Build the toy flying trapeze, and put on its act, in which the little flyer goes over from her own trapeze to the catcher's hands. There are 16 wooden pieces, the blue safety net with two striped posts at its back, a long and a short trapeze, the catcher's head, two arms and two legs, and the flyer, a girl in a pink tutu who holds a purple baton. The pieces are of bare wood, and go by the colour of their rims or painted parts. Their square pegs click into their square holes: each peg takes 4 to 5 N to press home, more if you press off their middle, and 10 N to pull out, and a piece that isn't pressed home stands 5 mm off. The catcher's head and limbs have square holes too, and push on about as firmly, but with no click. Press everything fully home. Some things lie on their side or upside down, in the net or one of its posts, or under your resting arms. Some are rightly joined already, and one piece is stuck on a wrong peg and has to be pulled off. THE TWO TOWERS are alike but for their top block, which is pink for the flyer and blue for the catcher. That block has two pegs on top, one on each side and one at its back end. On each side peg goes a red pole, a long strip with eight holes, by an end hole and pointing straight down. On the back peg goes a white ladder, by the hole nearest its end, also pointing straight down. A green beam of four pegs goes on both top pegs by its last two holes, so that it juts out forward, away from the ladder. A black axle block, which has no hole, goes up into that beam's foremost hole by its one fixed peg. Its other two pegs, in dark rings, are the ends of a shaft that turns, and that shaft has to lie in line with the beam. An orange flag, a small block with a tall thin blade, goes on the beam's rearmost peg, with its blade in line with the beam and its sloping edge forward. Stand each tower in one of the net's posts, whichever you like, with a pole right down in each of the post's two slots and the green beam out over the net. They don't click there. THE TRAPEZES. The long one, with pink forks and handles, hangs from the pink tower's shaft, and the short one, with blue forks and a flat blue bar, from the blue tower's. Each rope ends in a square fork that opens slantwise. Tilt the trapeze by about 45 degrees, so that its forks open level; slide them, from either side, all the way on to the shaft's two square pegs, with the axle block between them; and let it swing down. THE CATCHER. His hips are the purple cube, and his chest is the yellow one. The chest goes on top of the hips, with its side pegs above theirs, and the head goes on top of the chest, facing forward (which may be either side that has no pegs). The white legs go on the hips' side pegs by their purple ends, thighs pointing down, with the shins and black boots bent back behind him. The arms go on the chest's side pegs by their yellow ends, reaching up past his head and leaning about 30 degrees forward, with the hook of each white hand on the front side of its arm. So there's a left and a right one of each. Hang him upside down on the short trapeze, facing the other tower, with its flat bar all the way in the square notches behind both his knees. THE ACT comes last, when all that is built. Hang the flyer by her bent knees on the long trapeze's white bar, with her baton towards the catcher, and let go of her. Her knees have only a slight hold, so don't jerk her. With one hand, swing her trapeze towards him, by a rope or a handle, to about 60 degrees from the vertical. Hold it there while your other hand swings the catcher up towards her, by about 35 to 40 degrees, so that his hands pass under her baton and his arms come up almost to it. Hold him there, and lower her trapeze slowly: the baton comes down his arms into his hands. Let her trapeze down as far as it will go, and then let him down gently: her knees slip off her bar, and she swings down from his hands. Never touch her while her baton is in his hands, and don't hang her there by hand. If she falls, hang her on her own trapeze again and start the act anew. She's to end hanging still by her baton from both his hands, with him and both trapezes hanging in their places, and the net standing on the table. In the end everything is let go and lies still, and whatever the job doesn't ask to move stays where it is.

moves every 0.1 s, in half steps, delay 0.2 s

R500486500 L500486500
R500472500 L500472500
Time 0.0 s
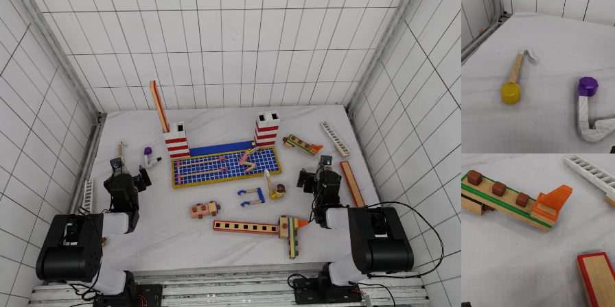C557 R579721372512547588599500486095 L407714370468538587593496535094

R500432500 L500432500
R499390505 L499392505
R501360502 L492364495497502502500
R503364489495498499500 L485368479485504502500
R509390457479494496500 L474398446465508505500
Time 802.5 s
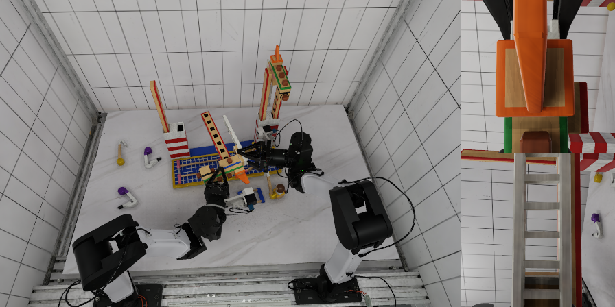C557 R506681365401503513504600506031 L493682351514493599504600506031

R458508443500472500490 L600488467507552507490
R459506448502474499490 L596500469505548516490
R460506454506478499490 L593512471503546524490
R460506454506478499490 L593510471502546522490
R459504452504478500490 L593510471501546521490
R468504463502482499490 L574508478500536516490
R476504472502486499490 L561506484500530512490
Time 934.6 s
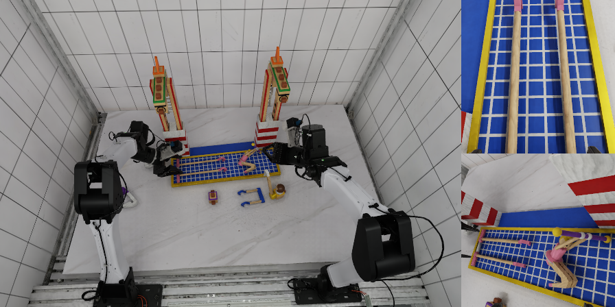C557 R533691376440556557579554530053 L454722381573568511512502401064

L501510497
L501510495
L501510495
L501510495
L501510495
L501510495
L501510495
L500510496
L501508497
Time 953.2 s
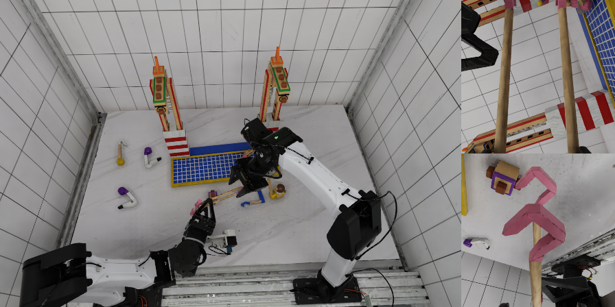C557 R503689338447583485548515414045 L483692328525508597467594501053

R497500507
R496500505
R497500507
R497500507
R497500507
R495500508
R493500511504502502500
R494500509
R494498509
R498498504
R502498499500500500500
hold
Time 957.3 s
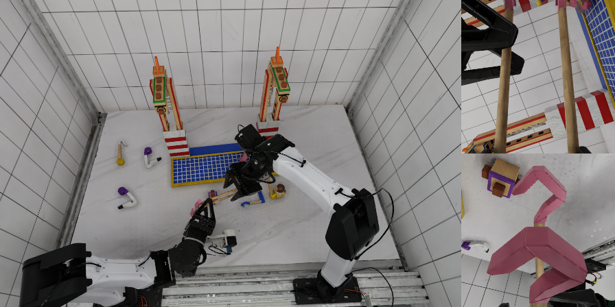C557 R499694337446583485547516413045 L483692328525508597466594501053

R501502502502500499460
R501502502502500499460
R501500502502500499478
R502500499500500500494
R502500499500500500494
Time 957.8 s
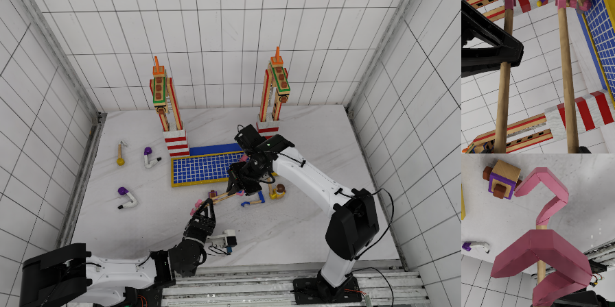C557 R499694337446583486547516413006 L483692328525508597466594501053

R502500499500500500494
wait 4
L500500500500500500524
L500500500500500500524
L500500500500500500521
R500496500
R500494500
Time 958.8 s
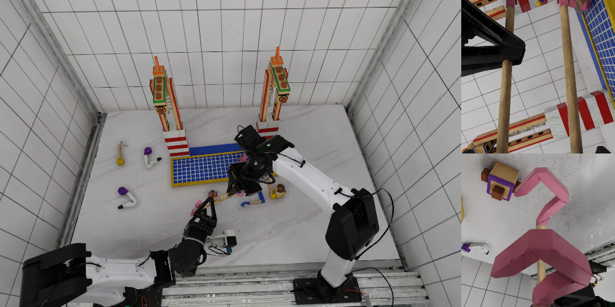C557 R499695337446583486547515413006 L483692328525508597466594501075

R500494500
R498494501 L496500486
R498494501 L491498470
R498494501 L484498444
R498494501 L476506426
R499494503 L472514435496496505500
R499494503 L468518456497492507500
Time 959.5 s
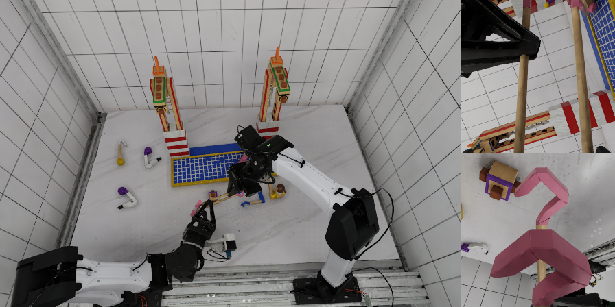C557 R499695337447583485547515413006 L483689321528506596469595503075

R508482502 L471524480498490508500
R515470502504500502494 L479526492499490510500
R532448506515502505494 L486524497498492508500
R547424511526506508494 L489518497500496507500
R548418513530506507494 L493518497499498505500
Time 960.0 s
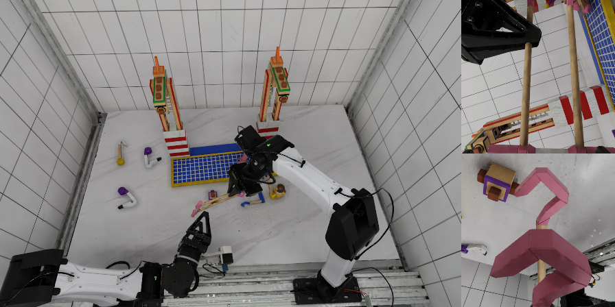C557 R501693337447584487547516413006 L480689316526506596469595502075

R552420513539508507494 L495516496
R553434514543508504494 L495516496
R556444522549510503494 L495514496
R555444532554512504494 L495514496
R550446540559512504494 L503502501496502505500
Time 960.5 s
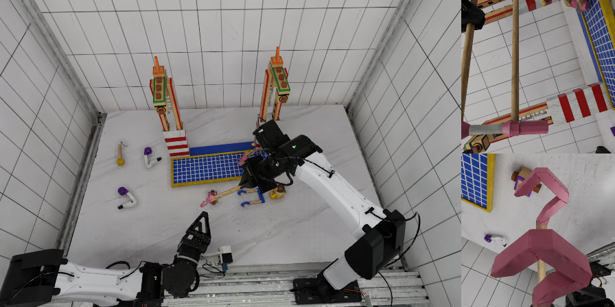C557 R512680338444582509541537416006 L480689316525507596468595502075

R546448545561512505494 L512490504494506506500
R538452547559510504494 L528466518489512502500
R532454548554508504494 L539448533486516499500
R526456547550508502494 L544446537482520502500
R525456545548508501494 L544452537480524505500
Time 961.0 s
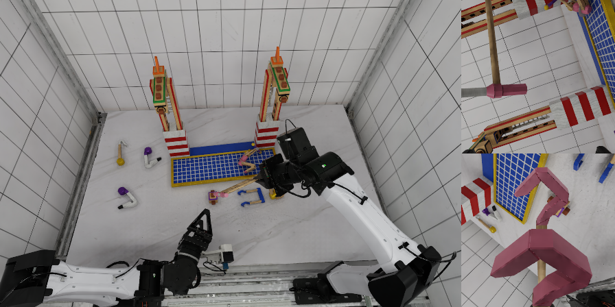C557 R520675341444576533536558427006 L482683319528509596469595500075

R524456544548508501494 L542460535478526506500
R527454544548508501494 L539462537478528506500
R521458539542506503494 L533478524482524504500
R521454539542506500494 L533478524482524504500
R522454540544506499494 L535478530480526503500
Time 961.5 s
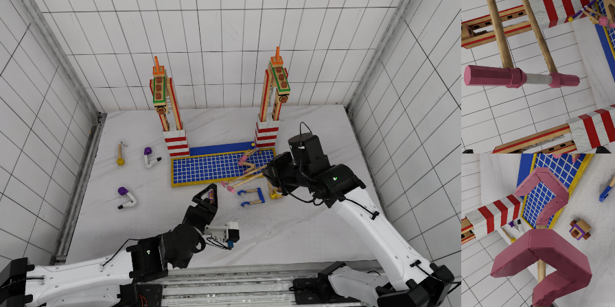C557 R525672345447569550533571438006 L487669329537516592472596494075

R526452543547506500494 L536462544481524500500
R523454538540506501494 L532472530485520498500
R522452540541506498494 L536474528486524497500
R522450540545504496494 L537476534486524497500
R529450543548506494494 L535464549488524496500
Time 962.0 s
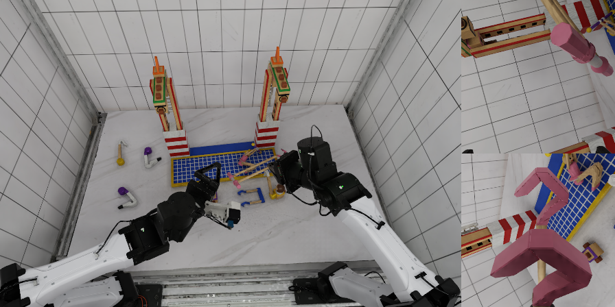C557 R529670350450560563534580450006 L491659338547522585474596490075

R523452538540506497494 L531468535492520495500
R524448539542506496494 L533472534495522496500
R526446543545504493494 L534474540496524498500
R532448544549506491494 L535464558497524495500
R525448537542504493494 L532472541498520497500
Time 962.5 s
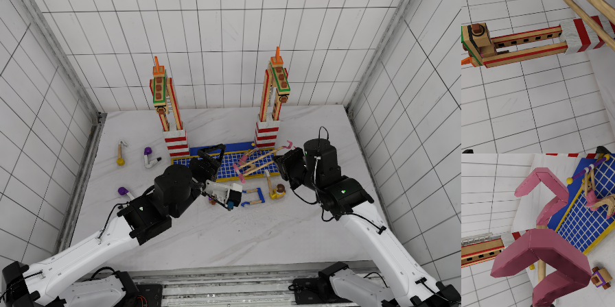C557 R534668355455552573537585463006 L494650349555522581478597489075

R524442539544504492494 L534472540501522497500
R527440544545504489494 L535474546505524497500
R534442547547506485494 L533466566507522496500
R526446538540504489494 L528478546505518497500
R529446548543502483494 L534474545509520495500
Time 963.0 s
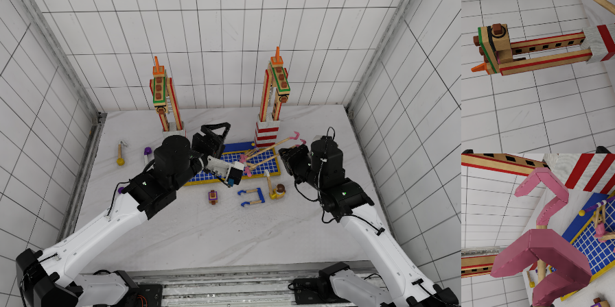C557 R539666361460542581543587476006 L497644362562519576480598492075

R535444561549502477494 L537470550513522494500
R542444580553502468494 L537474553513520494500
R538446589553500463494 L534486540511516495500
R522442594551498462494 L530496515508512498500
R508432598550496463494 L523492503506510499500
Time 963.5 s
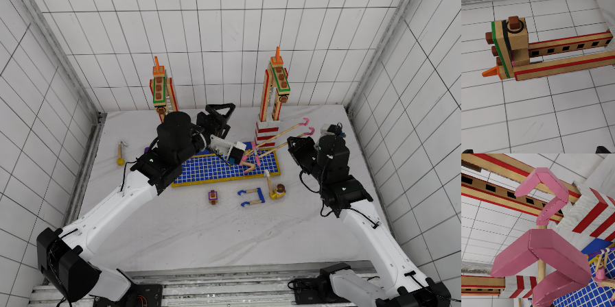C557 R546664371468534588555583488006 L501641371568514572482598497075

R500420580546494472494 L515490502505506497500
R480406564542496481494 L514492503503506498500
R468406548537498487494 L512496504
R471416537533500492494 L512498504
R468428524526500496494 L510500505
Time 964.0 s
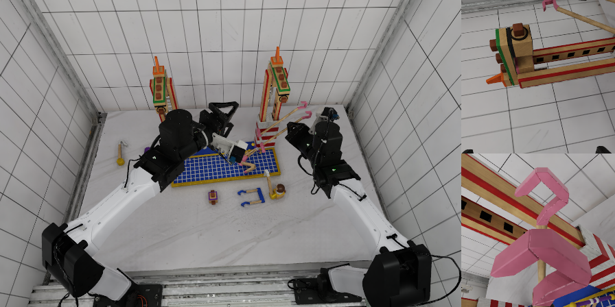C557 R545663384470528591569572500006 L503640370571512570483599500075

R475438513521502499494 L510502505
R481438511519502500494 L510502505
R480440510519502500494 L510502505
R485448509517504501494 L510502505
R482454509514502501494 L510502505
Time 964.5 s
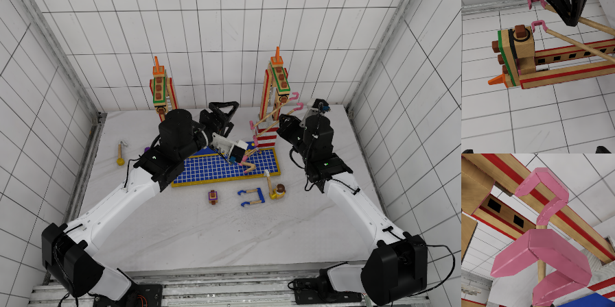C557 R539658386469525592571571505006 L503640370571512569484599500075

R484454508513502502494 L510502505
R486452508514504503494 L508502505
R485452507514504503494 L507502503
R485456507514502503494
R491458508512502504494
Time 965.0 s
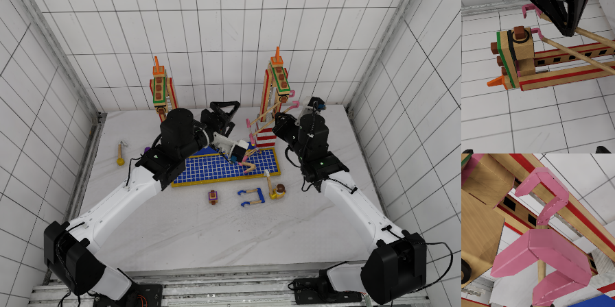C557 R535656386469524592571570506006 L504640371571512569483599500075

R495458508512502504494
R498458508512504504494
R498460508512502504494
R498460508512502504494
R498460508512502504494
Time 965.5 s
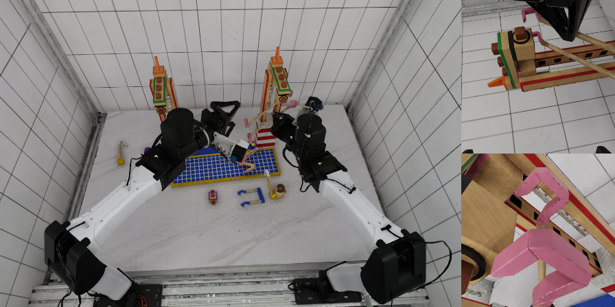C557 R534656386470524592572570505006 L504640371572511569484599501075

R498462508512502504494
R498460508512502504494
R498460508512502504494
R498460508512502504494
R498460508512500504494
R497460507512500504494
R497460507512500504494
R495436510521500508494
R494410513528502511494
R494410513528502511494
R495418510528502511494
R497446507519500507494
